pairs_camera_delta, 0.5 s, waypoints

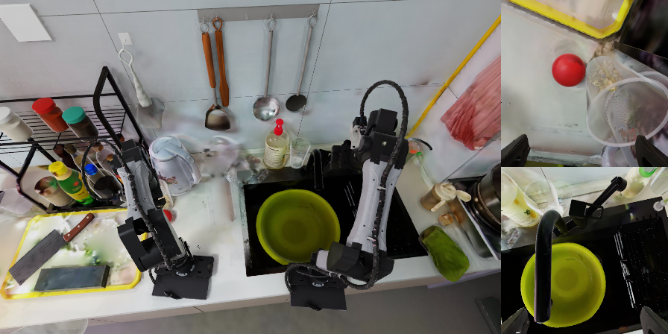R 298 -17 772, 4 8 100, 100 8 -5, 93. L -327 102 881, -4 49 87, -43 -79 43, 89. Camera 957, 1 -56 -83

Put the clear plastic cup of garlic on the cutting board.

R: position x=+0 y=+0 z=+0 | L: position x=-4 y=+19 z=+42 rotation rx=+0.4 ry=+0.0 rz=-0.2 grip=-54
